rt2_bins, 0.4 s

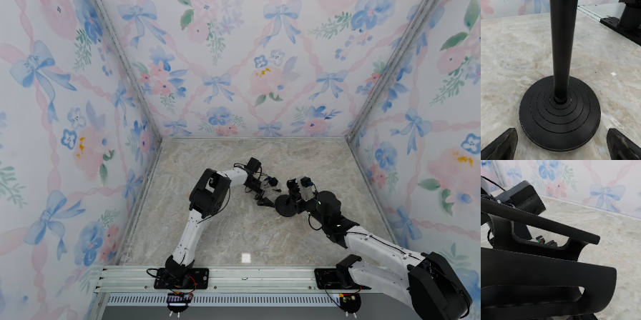R 301 -138 146, 82 46 -34, 49 -87 0, 23. L 324 -84 42, -37 -85 -39, -92 39 2, 85. Camera -127 84 883, 63 0 -78, 0 -100 0

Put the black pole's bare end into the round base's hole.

0 129 128 122 126 132 128 255 128 128 128 128 128 128 20
